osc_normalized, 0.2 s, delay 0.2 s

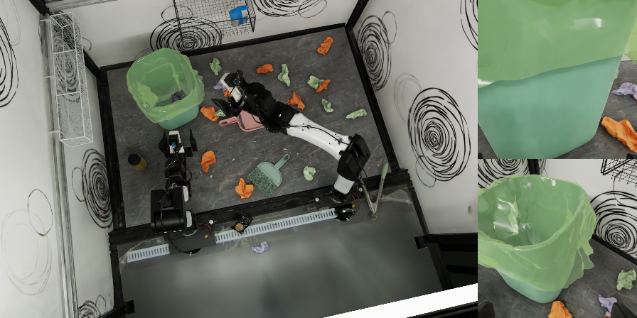R 398 78 306, 67 66 -34, 69 -72 -4, 80. L 347 268 129, 98 -13 -14, -13 -99 0, 92. Camera -103 135 1350, 24 -6 -97, -21 -98 1

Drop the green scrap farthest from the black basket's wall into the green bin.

[-0.192, -0.250, -0.141, -0.113, 0.250, -0.085, -0.76, 0.000, 0.000, 0.000, 0.000, 0.000, 0.000, -1.00]
